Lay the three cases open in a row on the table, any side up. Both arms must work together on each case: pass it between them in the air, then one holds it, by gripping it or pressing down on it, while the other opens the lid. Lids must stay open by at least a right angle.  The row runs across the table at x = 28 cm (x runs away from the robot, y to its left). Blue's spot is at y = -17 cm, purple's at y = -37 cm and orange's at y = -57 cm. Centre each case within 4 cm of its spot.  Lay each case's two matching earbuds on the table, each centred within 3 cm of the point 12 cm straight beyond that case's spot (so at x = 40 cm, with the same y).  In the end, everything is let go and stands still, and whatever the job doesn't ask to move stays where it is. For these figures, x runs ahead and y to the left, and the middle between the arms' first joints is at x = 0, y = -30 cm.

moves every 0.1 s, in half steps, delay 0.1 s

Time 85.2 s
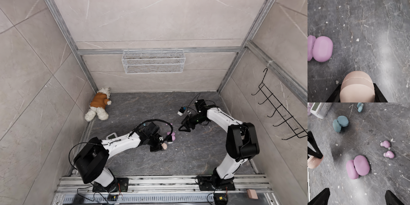C551 R538691348421561492524542588081 L512702324566575503495508400041

R407406458551450580500 L558362585657578392490
R442418477538468557500 L550356582673574398490
R469430490527482538500 L539366572672562414490
R483444493519490526500 L527374560669552426490
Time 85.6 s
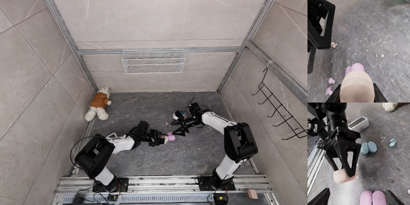C551 R527685344410540485497528596081 L517696337592537512484564425041

R489452490512492521500 L520382537637540444490
R490456489510492517500 L516392515604528457490
R490458489507494514500 L514404498570520471490
R492460488507494514500 L513426496548514479490
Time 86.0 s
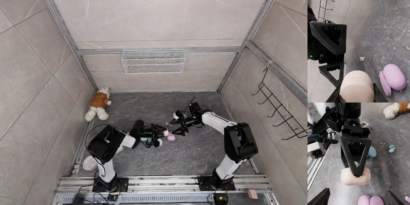C551 R526683344408537485494525597081 L518687342599512511493594466041

R493464490505496511500 L512448497533510485490
R494476492504496509500 L511456499525508488490
R496490495 L509462500520506491490
L508466503516504492490
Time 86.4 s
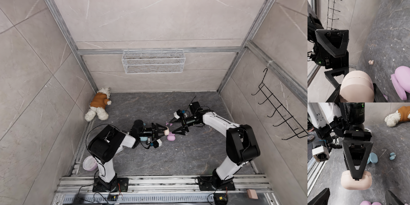C551 R525678343407533484491522597081 L519685341599508509495596473041

L506474504511502495490
R501504502 L504482503507502497490
R501504502 L501490502
R501504502 L500494500
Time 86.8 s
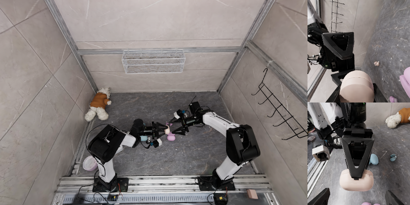C551 R525678343407532484491522597081 L519682342600505507497597478041

R501504502
R501504502
R501504502
R501504502
R501504502
R496506500
R491508500
R473514495
R461522492
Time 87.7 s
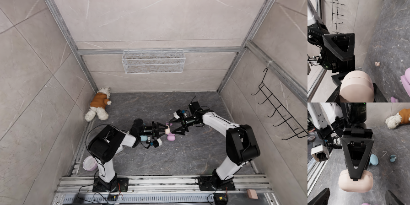C551 R524678343407532483490521597081 L519681342600505507497598478041

R463522491498504496494
R474514501501506497494
R488504512504508498500
R496498515505508497500
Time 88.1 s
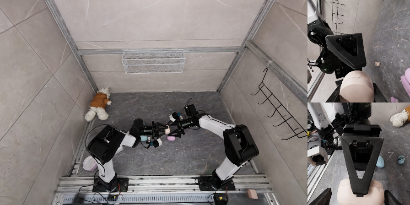C551 R518682341407531481489524596076 L519681342600505507497597478041

R500498509505506497500
R501500506505504496500
R502500504505504496500
R502500504505504496500
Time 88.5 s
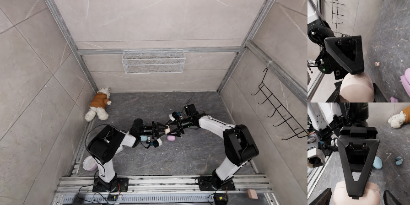C551 R518682341407531482490524597076 L519681342600505507497597478041

R502498504503504496500
hold
hold
hold
